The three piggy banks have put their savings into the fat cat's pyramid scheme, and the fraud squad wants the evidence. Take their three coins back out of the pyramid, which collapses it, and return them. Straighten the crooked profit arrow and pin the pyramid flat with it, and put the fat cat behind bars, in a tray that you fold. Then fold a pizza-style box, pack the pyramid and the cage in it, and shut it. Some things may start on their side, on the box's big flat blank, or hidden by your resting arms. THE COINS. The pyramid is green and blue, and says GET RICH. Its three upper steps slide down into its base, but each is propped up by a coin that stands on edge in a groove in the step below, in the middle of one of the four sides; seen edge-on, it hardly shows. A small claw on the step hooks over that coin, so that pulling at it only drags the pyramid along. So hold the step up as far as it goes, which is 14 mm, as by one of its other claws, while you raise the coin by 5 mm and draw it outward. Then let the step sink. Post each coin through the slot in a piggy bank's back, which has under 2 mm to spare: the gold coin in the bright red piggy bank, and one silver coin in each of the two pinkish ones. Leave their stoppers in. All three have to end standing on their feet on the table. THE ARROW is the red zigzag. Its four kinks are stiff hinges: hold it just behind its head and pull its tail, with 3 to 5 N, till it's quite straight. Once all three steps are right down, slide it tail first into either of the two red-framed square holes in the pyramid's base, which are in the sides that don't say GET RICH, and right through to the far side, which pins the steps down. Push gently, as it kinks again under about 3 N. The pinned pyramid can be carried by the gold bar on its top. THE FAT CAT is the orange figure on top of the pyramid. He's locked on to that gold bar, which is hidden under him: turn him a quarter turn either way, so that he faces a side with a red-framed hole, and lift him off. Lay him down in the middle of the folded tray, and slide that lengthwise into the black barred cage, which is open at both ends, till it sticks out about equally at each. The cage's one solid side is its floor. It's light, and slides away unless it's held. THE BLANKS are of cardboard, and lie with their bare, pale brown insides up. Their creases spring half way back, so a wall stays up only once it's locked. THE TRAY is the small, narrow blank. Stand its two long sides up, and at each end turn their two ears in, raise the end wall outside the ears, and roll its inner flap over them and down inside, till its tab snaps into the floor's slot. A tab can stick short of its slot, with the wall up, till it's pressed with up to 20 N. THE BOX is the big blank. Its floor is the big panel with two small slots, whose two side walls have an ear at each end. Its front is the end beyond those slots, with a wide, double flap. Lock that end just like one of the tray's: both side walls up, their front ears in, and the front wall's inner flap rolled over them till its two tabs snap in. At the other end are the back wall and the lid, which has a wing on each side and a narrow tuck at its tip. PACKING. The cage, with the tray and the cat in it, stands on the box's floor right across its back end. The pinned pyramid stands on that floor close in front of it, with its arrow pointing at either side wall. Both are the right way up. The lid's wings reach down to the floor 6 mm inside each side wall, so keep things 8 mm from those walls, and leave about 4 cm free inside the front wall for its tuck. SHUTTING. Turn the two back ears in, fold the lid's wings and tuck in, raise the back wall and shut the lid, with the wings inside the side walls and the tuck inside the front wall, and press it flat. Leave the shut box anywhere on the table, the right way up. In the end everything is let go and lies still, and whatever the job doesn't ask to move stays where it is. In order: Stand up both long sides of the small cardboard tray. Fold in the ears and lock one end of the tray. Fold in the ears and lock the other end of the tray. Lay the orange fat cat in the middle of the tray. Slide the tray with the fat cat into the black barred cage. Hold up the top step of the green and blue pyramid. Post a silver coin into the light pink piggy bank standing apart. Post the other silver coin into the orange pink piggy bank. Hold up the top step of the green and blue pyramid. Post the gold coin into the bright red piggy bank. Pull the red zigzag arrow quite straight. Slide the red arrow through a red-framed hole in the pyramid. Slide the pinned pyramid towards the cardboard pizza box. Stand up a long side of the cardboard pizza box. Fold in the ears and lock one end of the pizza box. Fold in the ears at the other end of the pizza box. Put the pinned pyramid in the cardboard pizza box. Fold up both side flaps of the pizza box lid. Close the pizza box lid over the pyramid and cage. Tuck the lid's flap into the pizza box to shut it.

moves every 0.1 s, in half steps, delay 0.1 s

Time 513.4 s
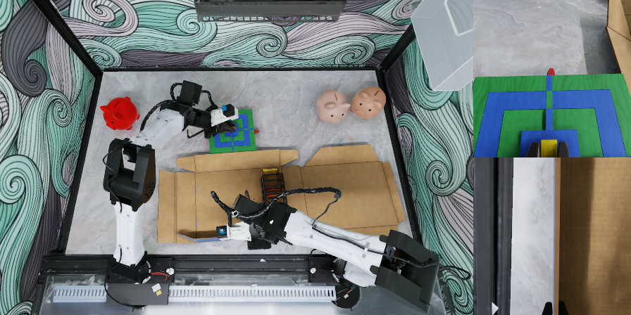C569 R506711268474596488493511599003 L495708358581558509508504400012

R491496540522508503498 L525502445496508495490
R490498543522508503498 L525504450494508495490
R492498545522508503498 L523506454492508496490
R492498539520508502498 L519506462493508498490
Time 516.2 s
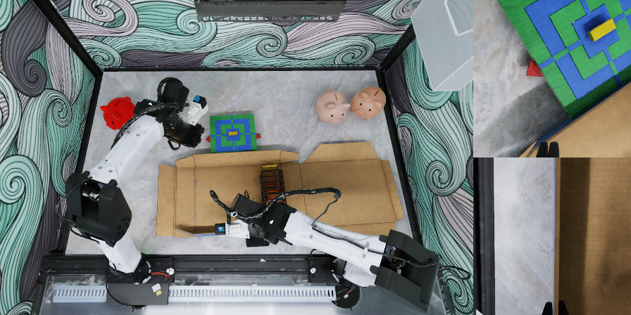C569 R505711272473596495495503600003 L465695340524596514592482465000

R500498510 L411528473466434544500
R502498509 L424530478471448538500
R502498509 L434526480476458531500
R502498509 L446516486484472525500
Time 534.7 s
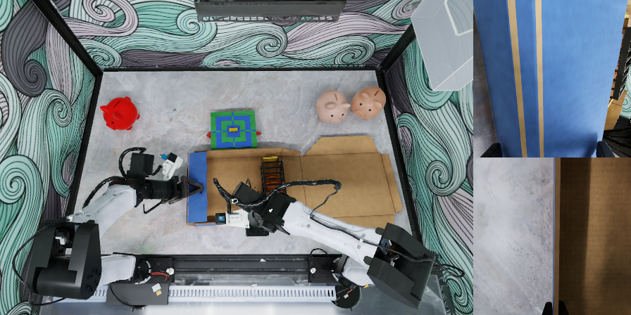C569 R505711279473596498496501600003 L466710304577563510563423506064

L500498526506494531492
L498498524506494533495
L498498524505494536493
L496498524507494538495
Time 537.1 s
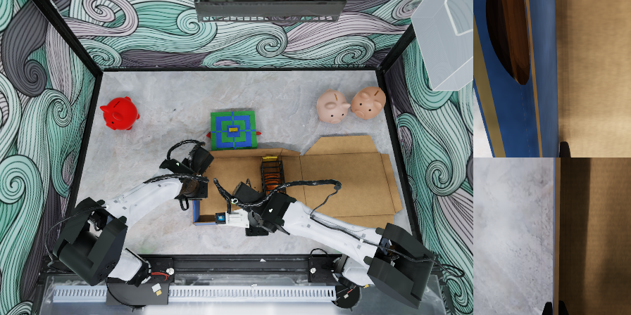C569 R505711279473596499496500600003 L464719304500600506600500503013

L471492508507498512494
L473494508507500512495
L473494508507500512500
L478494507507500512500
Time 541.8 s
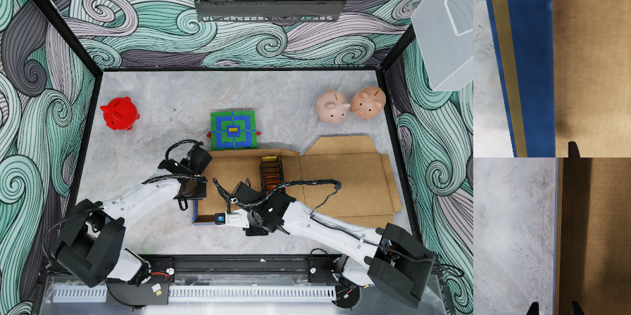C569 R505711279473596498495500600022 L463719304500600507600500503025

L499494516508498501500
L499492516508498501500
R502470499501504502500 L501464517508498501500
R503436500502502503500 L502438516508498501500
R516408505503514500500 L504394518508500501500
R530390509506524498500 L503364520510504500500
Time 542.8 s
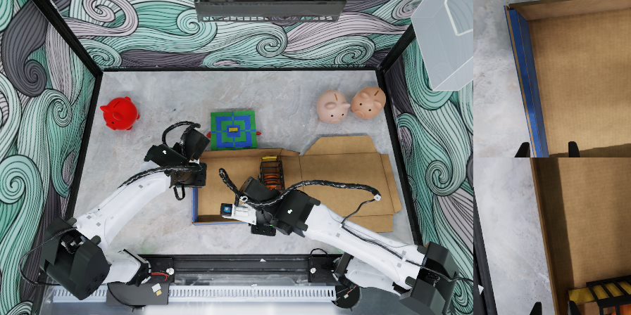C569 R512695280473596505517500599016 L466697312506599516599495491025

R636518486485594474494 L538462620534586489506
R630512488487596477500 L547454628539592485506
R630512488487596477500 L554448631542594482505
R629512486489596476500 L556448631544594481500
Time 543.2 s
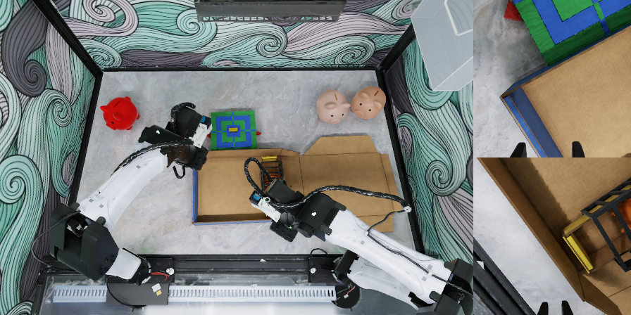C569 R531696278486599505559504581008 L470693328519596522588493454031

R619520483489588476492 L558464617541592478500
R610528482489580476492 L558480604538590478500
R573558493491552482500 L559504586532584475500
R539586505495530486500 L563520575528580473500
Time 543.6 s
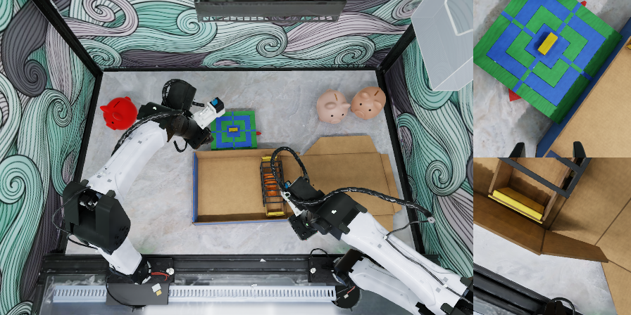C569 R548700276497600502589501545000 L477689346541588523556495418032

R509576531499510493500 L563534565522576470500
R491554557507502499500 L564542559521574468500
R480522582511500504500 L558538551519564470500
R478506588511496504500 L552534541516556472500
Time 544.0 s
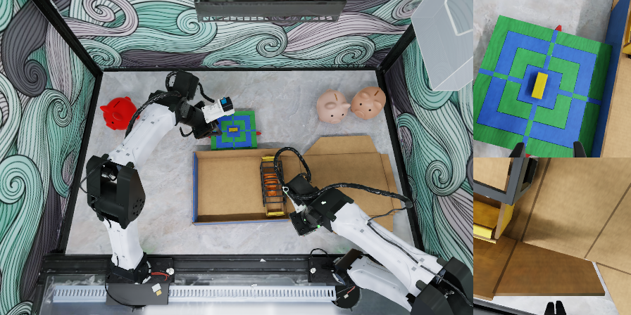C569 R549711280501600498592500539000 L485697354557581511524496403032

R472496578510496503500 L539520528513542477500
R468494566510494503500 L529510521510532480500
R475496542507494502500 L517504512506520485500
R482498529503496500500 L511500511503512490500
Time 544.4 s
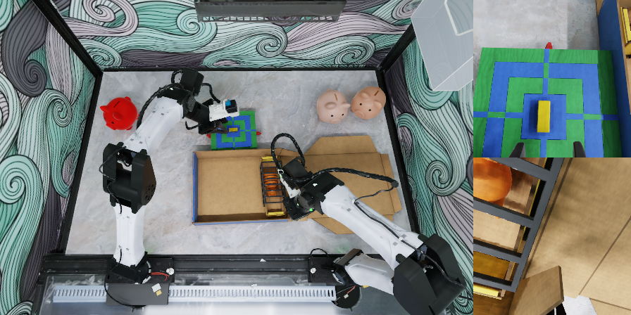C569 R544711290499600500592500540000 L490700357565576503506499400032

R499474518 L507502509501506492500
R510448513 L507504512501502494500
R521428530 L506506511
R529420543498496497500 L504506512
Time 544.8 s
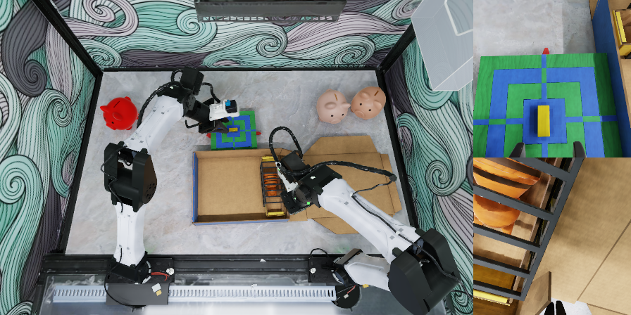C569 R544705294498600502592501539000 L490700357566575502503500400032

R526444579496494495500 L504508512
R520474601492492493500 L504508512
R514502613489490493500 L504506512
R511508618491490495500 L504506512
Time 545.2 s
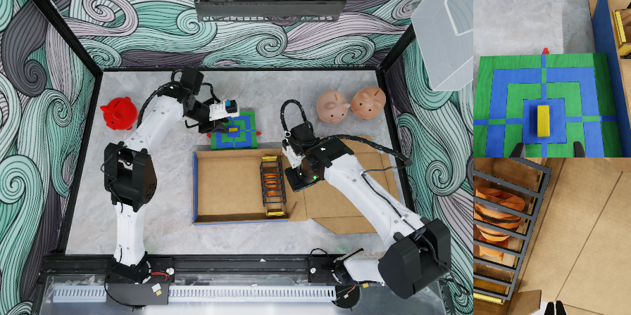C569 R545698312498600502593501538000 L490700357566576502503500400032

R509500622496490498500 L504506512
R507496626499492498500 L504506512
R508502618496492498500 L504506512
R508510608495492496500 L504506512
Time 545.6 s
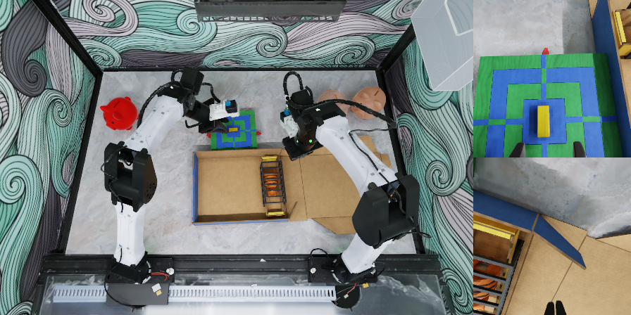C569 R545698336498600504592501538000 L490700357566575502503500400032

R510542558492492496500 L502504509
R511570517489494496500 L502500506
R508574471489494496500 L502498506
R504570459493496498500 L502498506
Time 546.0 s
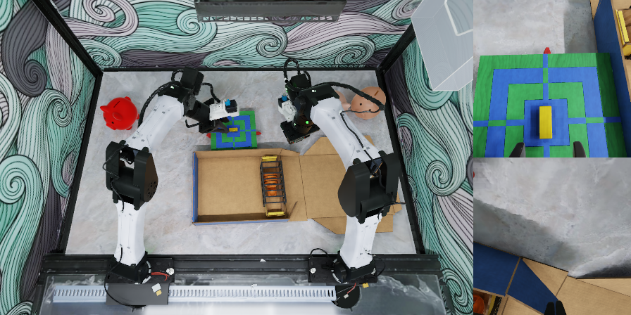C569 R546705343499600501592501540000 L490701357566575501503499400032

R497548441 L502498506
R491514436 L502498506
R474482447512496503500 L502498506
R464472460514498505500 L502498506
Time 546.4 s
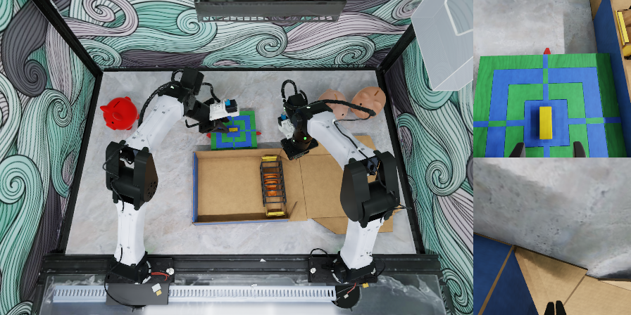C569 R547713332501600495591501541000 L491701358567575502503499400032

R470482475510500503500 L501498504
R481494479
R497480480
R505460481
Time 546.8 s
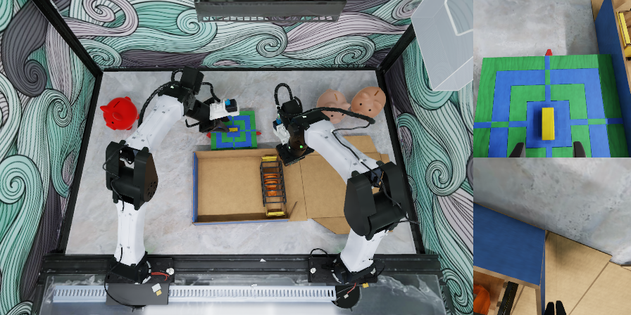C569 R543712329500600499591501541000 L491701358567574502503500400032

R511436479
R518422474
R517428479
R515440481
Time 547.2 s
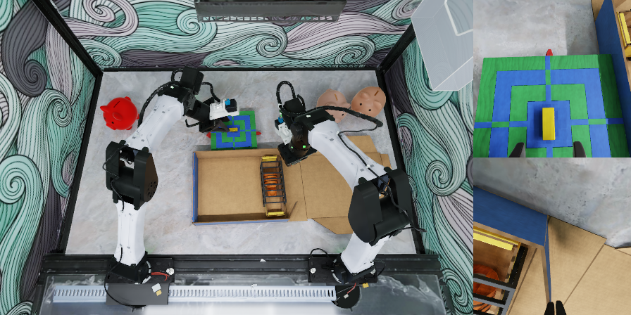C569 R544705328499600500591501541000 L491701358567574502503500400032

R513462485
R512478486
R510482490
R508484494
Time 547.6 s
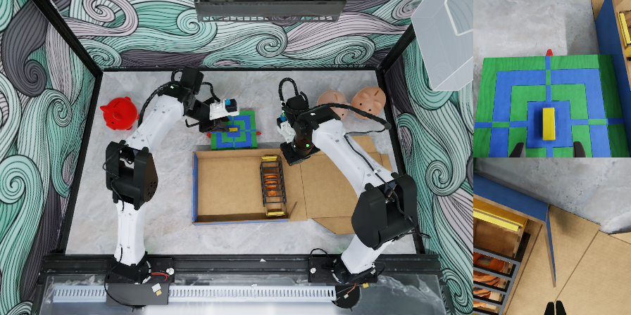C569 R544701326499600499591501541000 L491701358567574502503500400032

R508484497
R508484497
R508482497
R508484497
R508484497
R506484498
R506482498
R506484498
R506484498
R506484498
R506484498
R506484498
R506484498
R504486499
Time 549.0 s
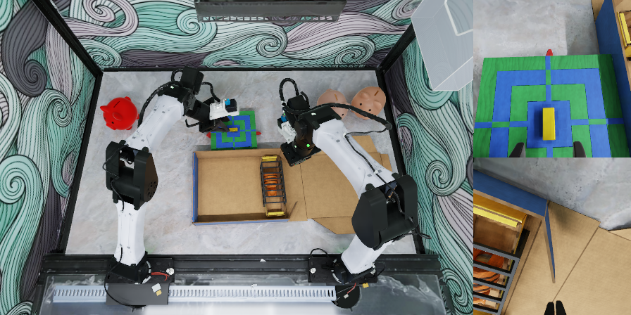C569 R545700326499600499591501541000 L491701358567574502503500400032

R502492499
hold
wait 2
L508512501
L515524503500498500500
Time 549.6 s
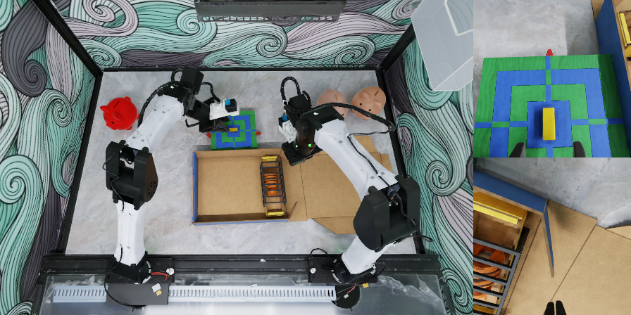C569 R545699326499600500591501541000 L491701358567574502503500400032

L515524503
L517530499
L516532495
L518536491
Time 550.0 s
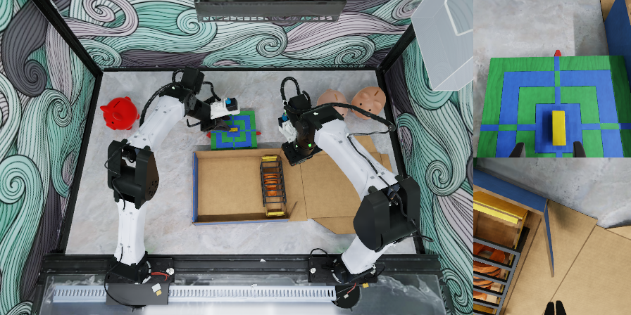C569 R545699326499600500591501541000 L492703361568573505506502400032

L517536486
L517534486
L516532485
L515530486
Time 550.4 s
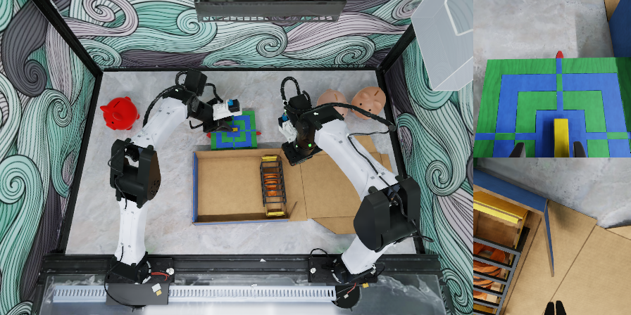C569 R545698326499600500591501541000 L494705361568573505505502400032

L515530486
L513530487495500504500
L510528487
L506524485
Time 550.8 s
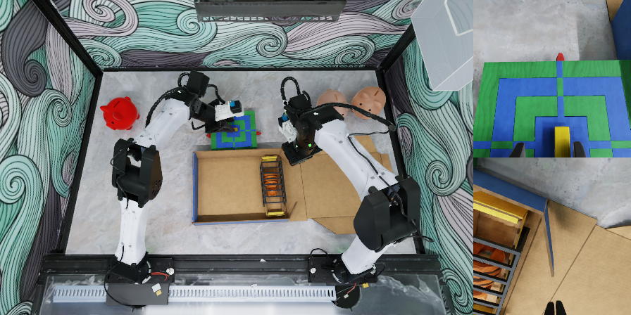C569 R545698326499600500591501541000 L495707361568573505506501400032

L506522485
L506520485
L506518485
L506518485
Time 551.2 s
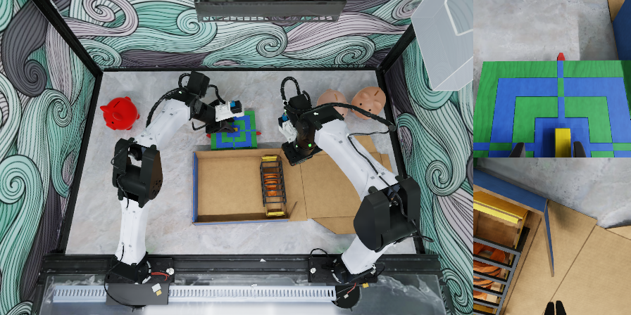C569 R545698326499600500591501541000 L495707361569573505506501400032

L506518485
L503518485
L503516488
L499510493
L498506497
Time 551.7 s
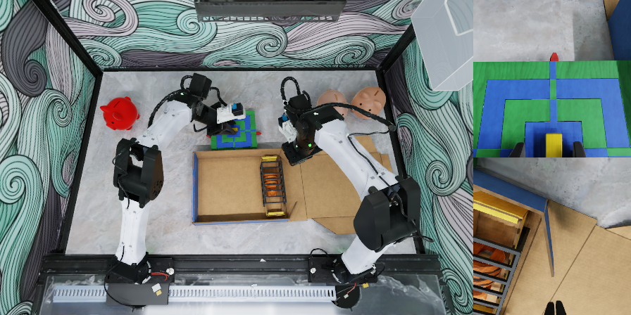C569 R545698326499600500591501541000 L496709359568573503505499400032

L498506497
L496506498
L496506498
L497506500
L497506500
L499506498
L496506498
L499506498
L496506498
L496506498
L498506497
L498506497
L496506498
L496506498
L497506500
L497504500500500503468
L499504498500500503468
L497504500500500503486
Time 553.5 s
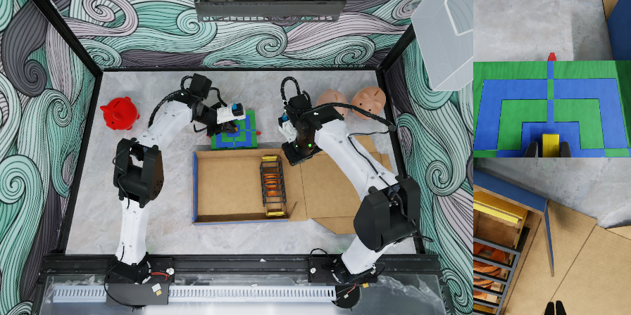C569 R545698326499600500591501541000 L496709359568573503505499400012

L496504501502498503489
L496504501502500503489
L497504502502500503489
R522502498497500500500 L495488504500500503490
R542502495 L494470505
R578496500 L493442513
R603486506 L490416520
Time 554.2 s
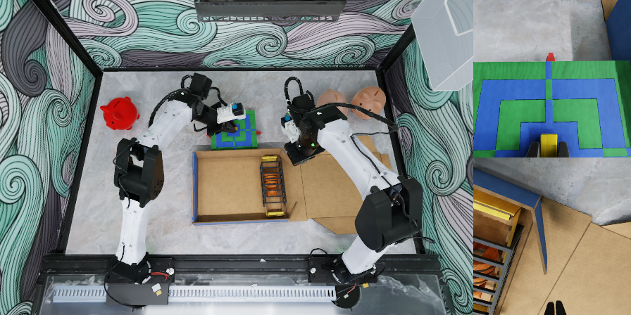C569 R550699325499600499592501540000 L496707359568574501505497400012

R614476516 L493370513506496501490
R614472520502494499500 L497320502511494494490
R612472517502490499500 L500298487513492490490
R612470520502488499500 L504290479513490487490
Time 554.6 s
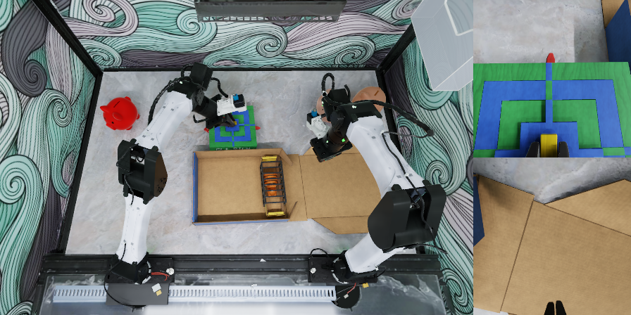C569 R570695328499600499593502537000 L495697361564577501508495400012

R599472517502488499500 L503322462516474488490
R587478514502488499500 L502348450517460486490
R560490509499488498500 L505368435520444487490
R541498506497490500500 L517374446528436483490
